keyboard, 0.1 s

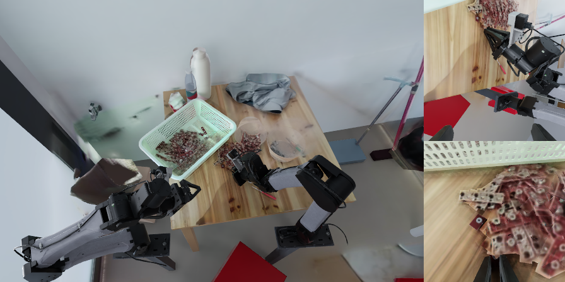R 78 963 479, -50 69 53, 73 1 68, 11. L -87 761 287, 65 62 43, 61 -77 19, 79. Camera 976, -2 84 55, 100 2 0

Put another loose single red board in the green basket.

R> d4 s4 x5
